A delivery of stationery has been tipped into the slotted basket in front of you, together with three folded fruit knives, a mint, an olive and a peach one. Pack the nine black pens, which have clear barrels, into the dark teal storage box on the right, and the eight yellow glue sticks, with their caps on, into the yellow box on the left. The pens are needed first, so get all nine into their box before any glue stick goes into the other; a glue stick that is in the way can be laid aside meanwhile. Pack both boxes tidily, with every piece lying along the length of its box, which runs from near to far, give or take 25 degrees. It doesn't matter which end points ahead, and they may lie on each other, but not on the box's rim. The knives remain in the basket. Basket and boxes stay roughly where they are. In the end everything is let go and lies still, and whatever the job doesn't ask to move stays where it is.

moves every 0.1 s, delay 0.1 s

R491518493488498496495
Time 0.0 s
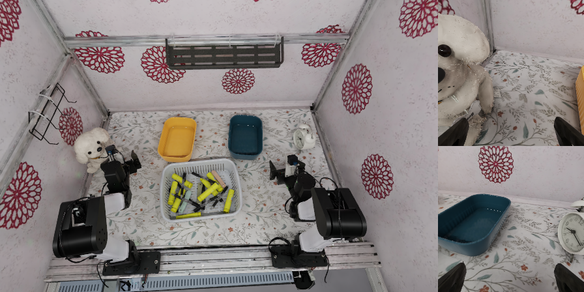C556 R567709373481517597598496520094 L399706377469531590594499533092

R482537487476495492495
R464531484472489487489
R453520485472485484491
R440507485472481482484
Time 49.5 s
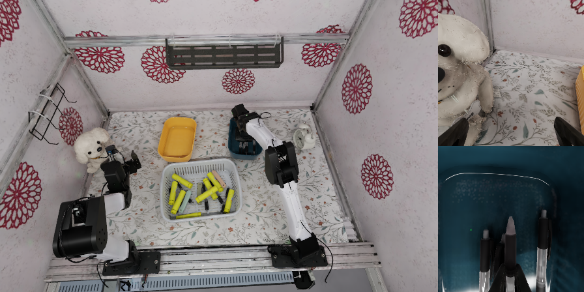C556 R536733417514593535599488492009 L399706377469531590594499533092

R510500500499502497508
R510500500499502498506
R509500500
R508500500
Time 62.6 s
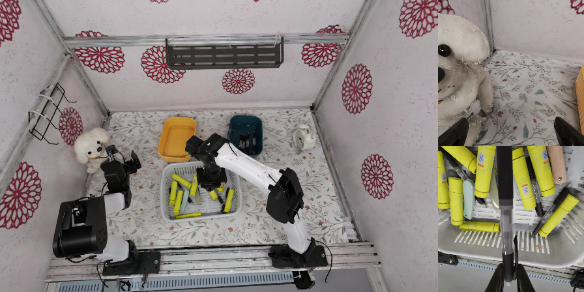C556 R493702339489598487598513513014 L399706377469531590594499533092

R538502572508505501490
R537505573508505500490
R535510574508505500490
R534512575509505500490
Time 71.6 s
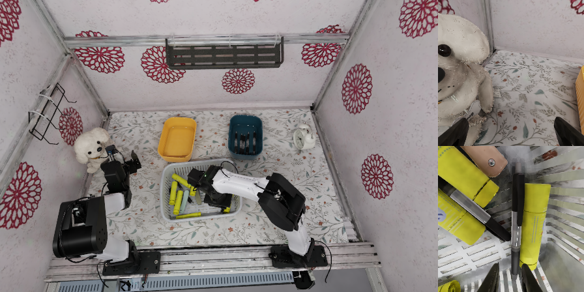C556 R504729331514599503596487477024 L399706377469531590594499533092

R501503499
R500502499
hold
hold
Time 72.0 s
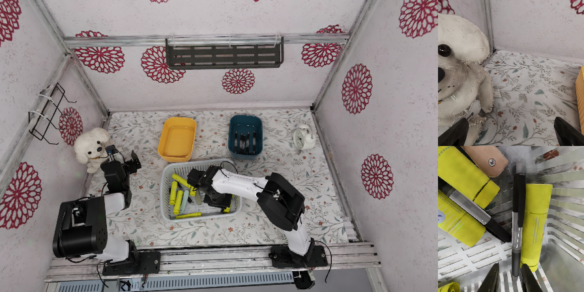C556 R504729331515599503596486477024 L399706377469531590594499533092

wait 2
R500502500500500501500
R499504501
R500506501
R501508500
R503510499
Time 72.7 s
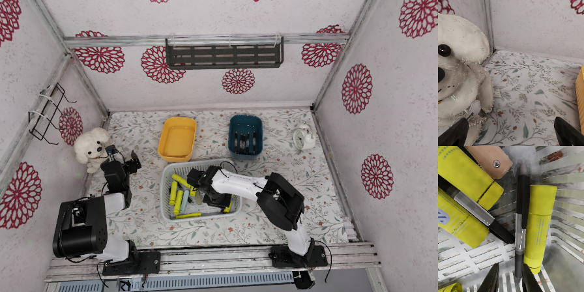C556 R503730331513599503596488477024 L399706377469531590594499533092

R505512498
R507512497
R507511497
R506509498
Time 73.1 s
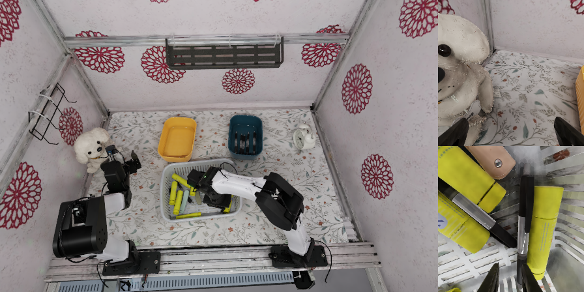C556 R503732331513599504597488477024 L399706377469531590594499533092

R506508498
R506507498
R506506498
R506505498
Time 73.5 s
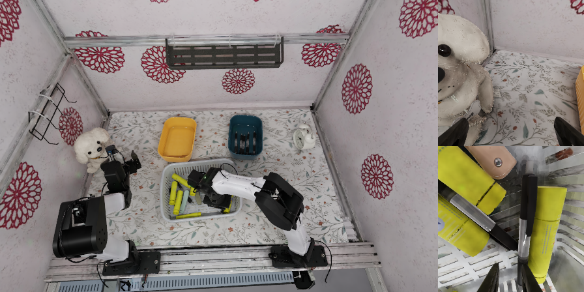C556 R503732331512599504597489477024 L399706377469531590594499533092

R506505498
R506505498
R504503498
R502502499
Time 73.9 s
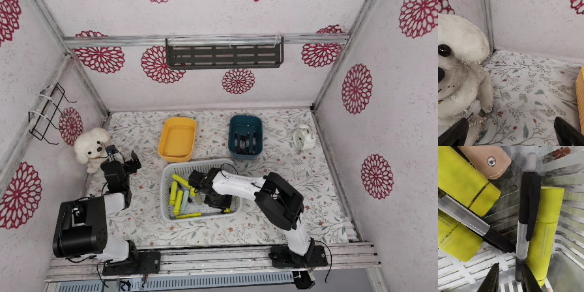C556 R504733331513599503596488476024 L399706377469531590594499533092

hold
hold
hold
hold
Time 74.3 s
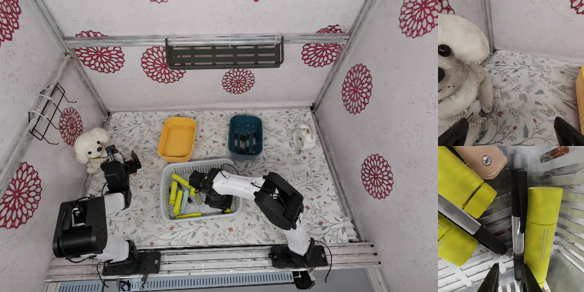C556 R505734331514599503596487477024 L399706377469531590594499533092

hold
hold
R500499499500500500476
R500499499500501500476
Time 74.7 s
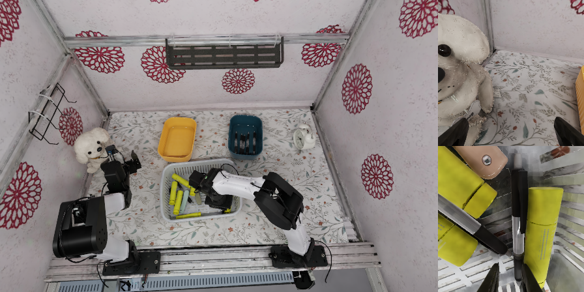C556 R505734331514599503596487477018 L399706377469531590594499533092

R500499500500501500490
R500499499
R500499499
R500499500
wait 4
R503487499500497498500
R505475498499495496500
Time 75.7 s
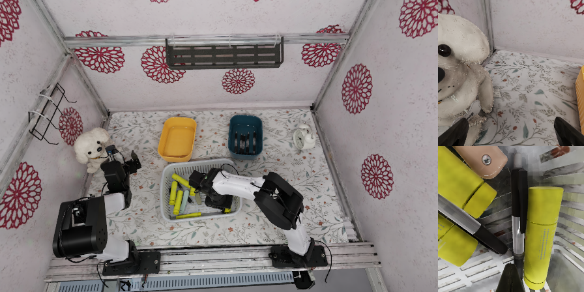C556 R505734331514599502596487476000 L399706377469531590594499533092

R501462502502484498514
R495454507505474500507
R495451506508460502511
R494450505511451502500
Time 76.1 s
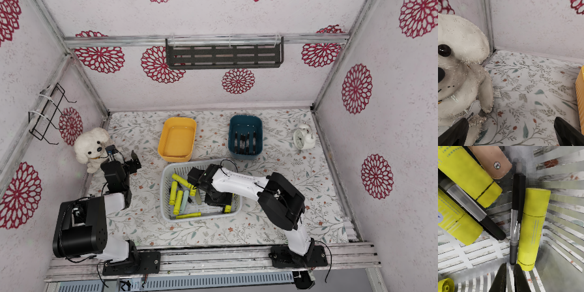C556 R505726332515599504598485488009 L399706377469531590594499533092

R493453505513448503514
R491457509514450504510
R497474512512461502510
R501488514510470501506
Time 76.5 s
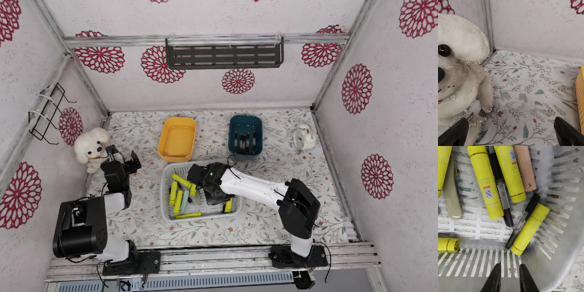C556 R503713332505598517595490531021 L399706377469531590594499533092

R501496511507481500500
R498496510506488501500
R496493509506493502500
R496492508506495503500
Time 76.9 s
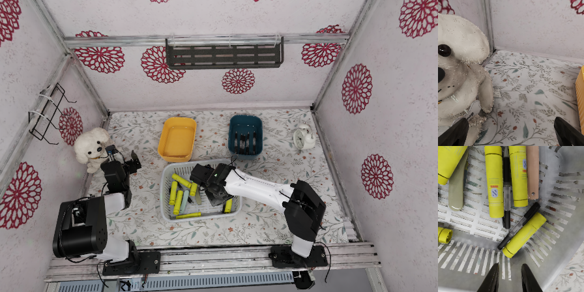C556 R504713333504598520587487547024 L399706377469531590594499533092

R497492507505497503500
R497492506505498503500
R497492506504499503500
R498494504503499502500
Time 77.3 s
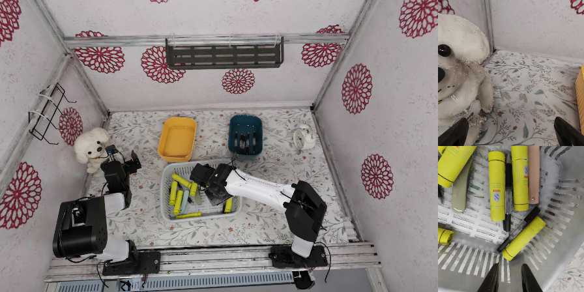C556 R503712334502597523586487550024 L399706377469531590594499533092

R500498502
hold
hold
hold
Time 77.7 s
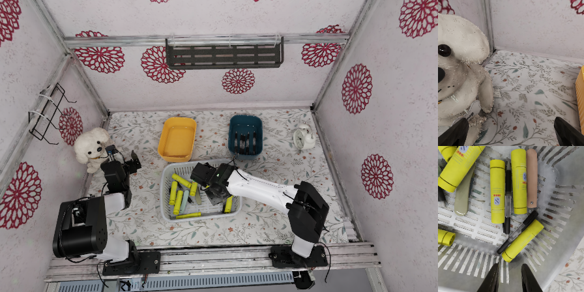C556 R503711335500597525586487550024 L399706377469531590594499533092

hold
R493507506504500504500
R487514512508501507500
R490526511509500507507
R493532507508500506507
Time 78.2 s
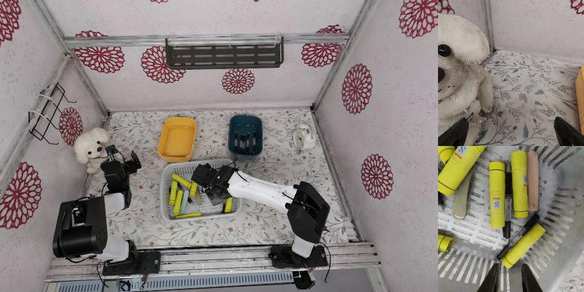C556 R503715336498596528586487550026 L399706377469531590594499533092

R494530505506499505505
R492525506505499504500
R490520508504499504500
R492522507502500502500
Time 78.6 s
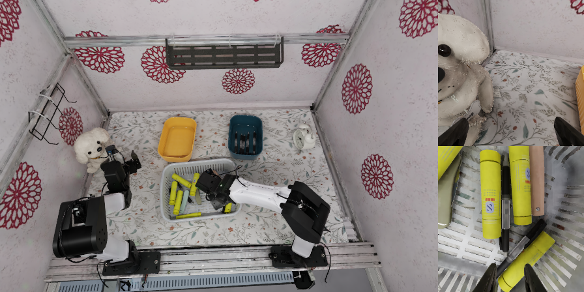C556 R504724337496595532586487549030 L399706377469531590594499533092

R495521505
R498520503
R499515502
R500511501
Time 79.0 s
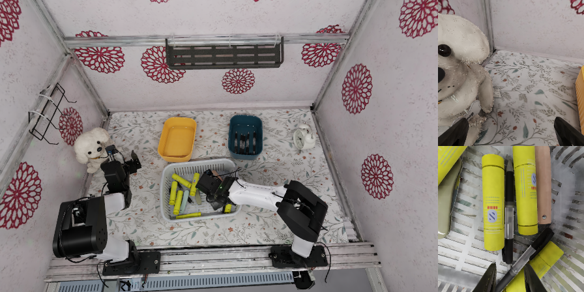C556 R503728338494594533587489549030 L399706377469531590594499533092

R500510501
R500510500499500497500
R501511500499500497500
R501511499498500497500
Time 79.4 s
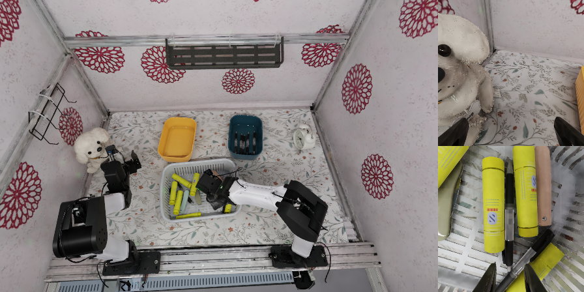C556 R502728339493594534587489549030 L399706377469531590594499533092

R500508499
R499504500
hold
R498499500
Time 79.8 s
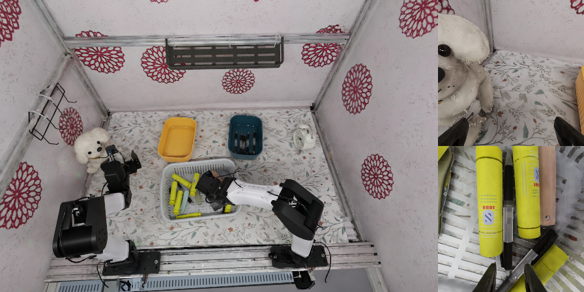C556 R503731338496595532586487549030 L399706377469531590594499533092

R498498500
R498498500
R498498500
R498499500
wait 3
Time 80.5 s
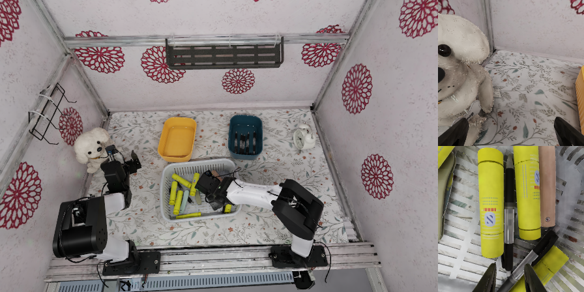C556 R503731339496594533586487549030 L399706377469531590594499533092

R499502500
R497504502501499501500
R497506503
R497508503
R498510503
R500511503500500500500
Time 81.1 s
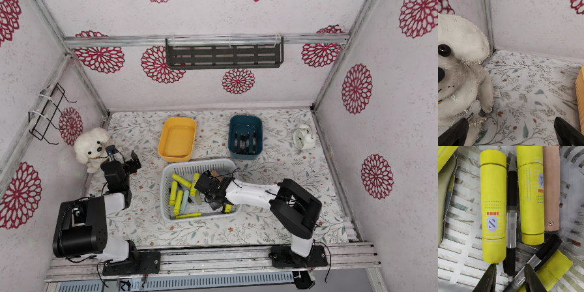C556 R501732339495594533586487549030 L399706377469531590594499533092

R502511502
R503509502
R503508501
R504507501
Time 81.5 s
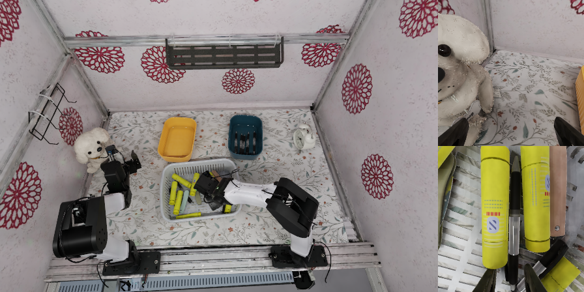C556 R501734340495594533586487549030 L399706377469531590594499533092

R505507500
R505507499
R505507499
R505506499
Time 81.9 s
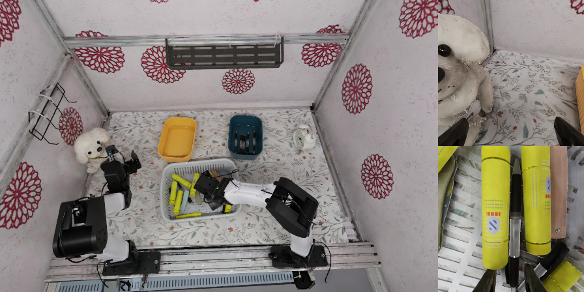C556 R500734340494594533586488549030 L399706377469531590594499533092

R505506499
R505505499
R503503500
hold
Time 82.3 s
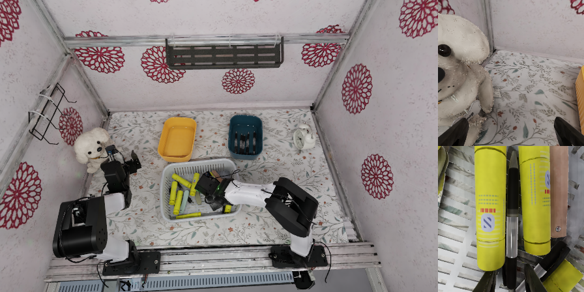C556 R502735340495594533586487549030 L399706377469531590594499533092

hold
hold
hold
hold
R500500499499500499470
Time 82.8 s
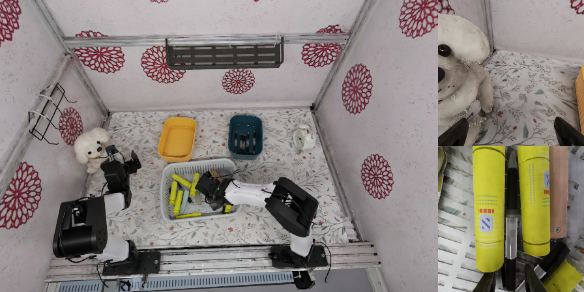C556 R502735340495594533586487549030 L399706377469531590594499533092

R500500499499500499470
R500500499499500499486
R500500499499500499487
R500500499499500499487
hold
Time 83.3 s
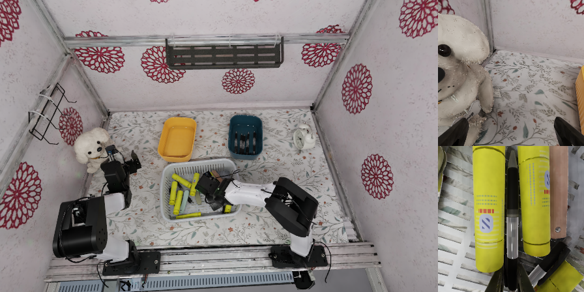C556 R502735340495594533586487549014 L399706377469531590594499533092

hold
hold
hold
hold
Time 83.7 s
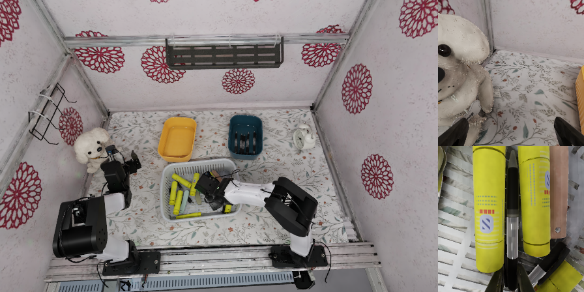C556 R502735340496594533586487549014 L399706377469531590594499533092

R506490496498501498490
R512479492497501495490
R513464492496503496490
R512451494497505497490
R504435503500507502490
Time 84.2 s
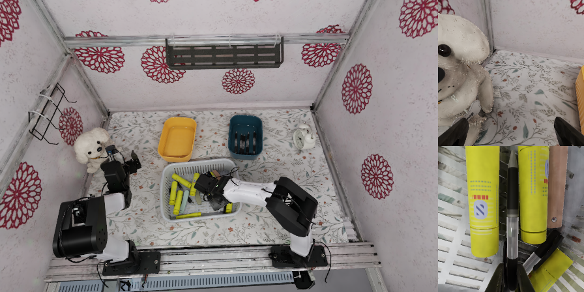C556 R504732338502596528585484550014 L399706377469531590594499533092

R499427510502508506490
R505434525503511507490
R513444536502512507490
R526461554500516505490
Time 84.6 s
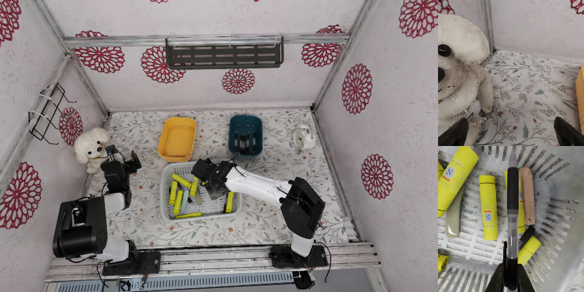C556 R503713344499596529590488543014 L399706377469531590594499533092

R532474565499518505490
R534492571497518503490
R535503569496517501490
R532508569496516502490
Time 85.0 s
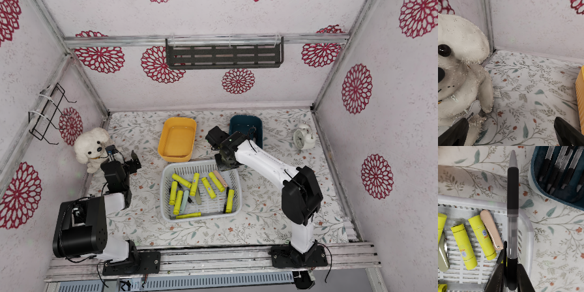C556 R512706367501596528598493521014 L399706377469531590594499533092

R531507570498516503490
R523506573503515506490
R517506575507514507490
R509515556507511506490
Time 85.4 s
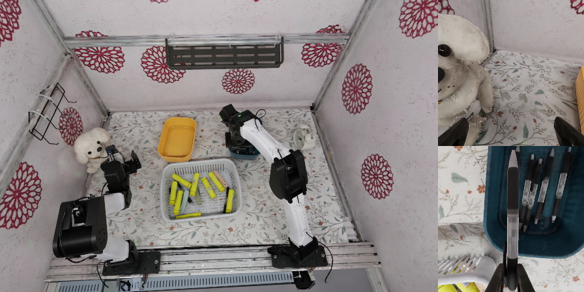C556 R522711393503597526600496502014 L399706377469531590594499533092

R504524538505509505490
R501529518503506503490
R498530513503504503490
R500531508502503502490
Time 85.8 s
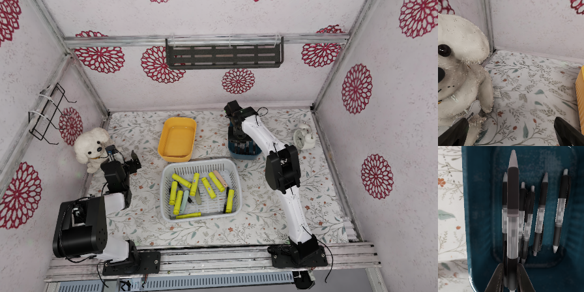C556 R524719403503596527600499494014 L399706377469531590594499533092

R501533506501503501490
R502528505501503501490
R503522505502502501490
R502513506503502501490
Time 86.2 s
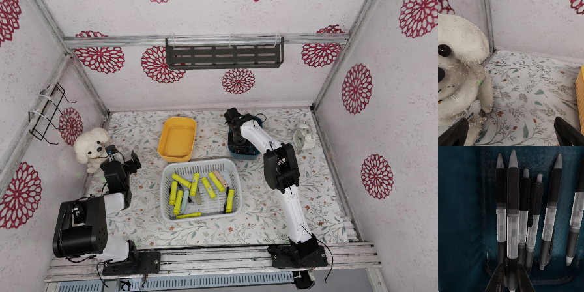C556 R525730402504597524600498493014 L399706377469531590594499533092

R501506507503502501490
R500501508503502501490
R501501507503502501490
R500500507503502501514
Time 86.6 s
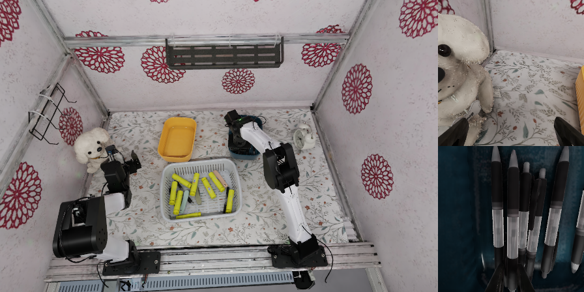C556 R525733402504597523600498493014 L399706377469531590594499533092

R500498507503502501507
R500498507503502501505
R501498506503501501500
R501498505
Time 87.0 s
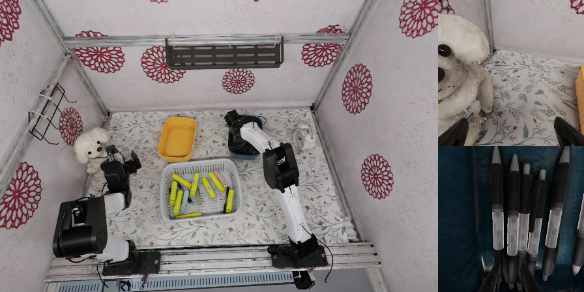C556 R525733403504597524600498492022 L399706377469531590594499533092

R501499503
hold
hold
R500500498
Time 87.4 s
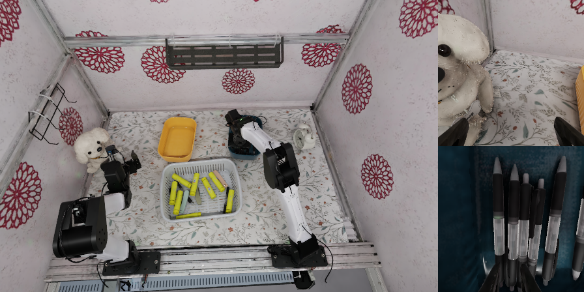C556 R525732404503597526600500491022 L399706377469531590594499533092

R501500497
R500499498
R500498498
R499496500
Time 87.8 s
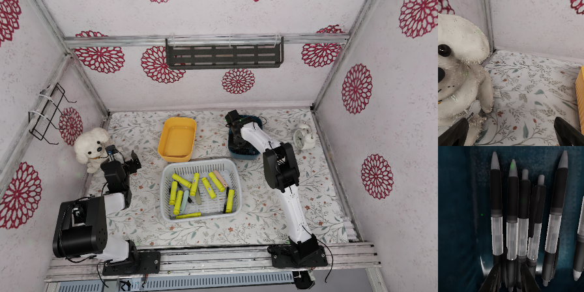C556 R525733404503597525600499491022 L399706377469531590594499533092

R499496500
R500497500
R500497500
R500497500
R500497500
R500497500
R500497500
R500497500
R500497500
R499497500
R499497500
R499497500
R500497500
R500497500
R499497501
R499498501
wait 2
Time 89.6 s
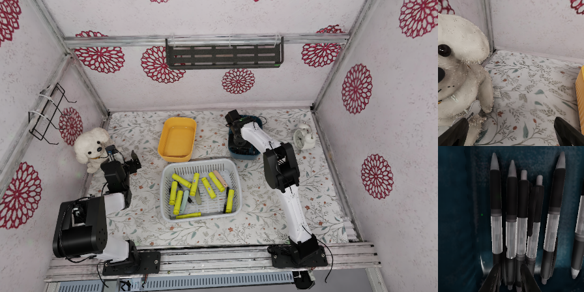C556 R525733404503597525600499491022 L399706377469531590594499533092

R505491489495501498500
R509482477490501496500
R510462478491501495500
R508446483494501496500
R500439500503503498500
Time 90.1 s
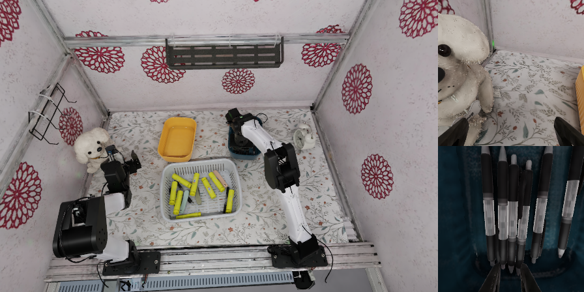C556 R527727400507598519599495491022 L399706377469531590594499533092

R495441511509504500500
R492459497507506498500
R490477478503506496500
R487496446496506492504
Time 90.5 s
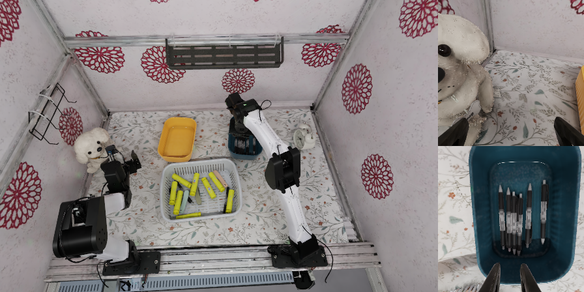C556 R525706403506595530599498487022 L399706377469531590594499533092

R485499428494507491500
R482497422497507491506
R480495424499508492500
R480500426500508491505
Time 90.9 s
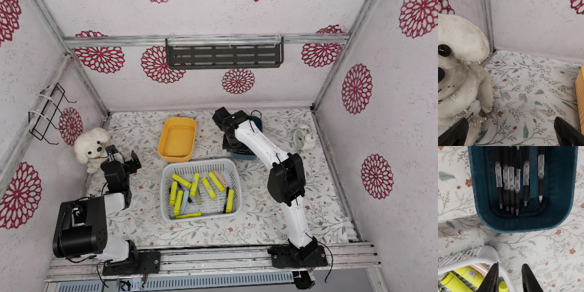C556 R520704379516596525598488486026 L399706377469531590594499533092

R480506427500509491500
R482514426499508490505
R483518426499507490500
R486520434499506490505
